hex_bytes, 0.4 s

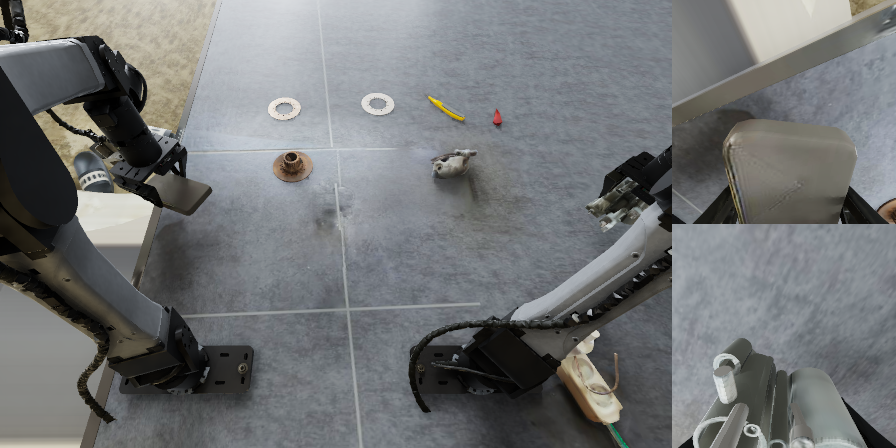R 542 485 318, 7 100 0, 51 -4 -86, 69. L -317 478 353, 1 100 -5, 35 4 94, 68. Camera 560, 0 87 50, 100 0 0

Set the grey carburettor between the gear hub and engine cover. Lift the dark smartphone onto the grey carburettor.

7EA80A8417F97D380AB2C8008077FE80180E813B41
